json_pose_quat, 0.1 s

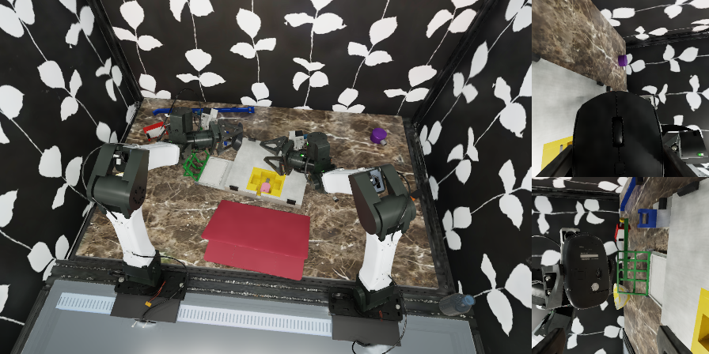R 403 13 152, 35 92 -20, -8 -19 -98, 70. L 447 114 167, 43 -87 -25, -3 -29 96, 61. Camera -175 -28 909, 54 4 -84, 9 -100 2
{"right": {"position": [0.403, 0.013, 0.152], "rotation": [0.622, -0.762, 0.141, -0.112], "gripper": 0.070}, "left": {"position": [0.447, 0.114, 0.167], "rotation": [0.584, 0.782, 0.118, 0.186], "gripper": 0.061}}

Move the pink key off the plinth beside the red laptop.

{"right": {"position": [0.392, 0.013, 0.138], "rotation": [0.521, -0.838, 0.131, -0.089], "gripper": 0.060}, "left": {"position": [0.430, 0.132, 0.139], "rotation": [0.482, 0.857, 0.090, 0.159], "gripper": 0.055}}
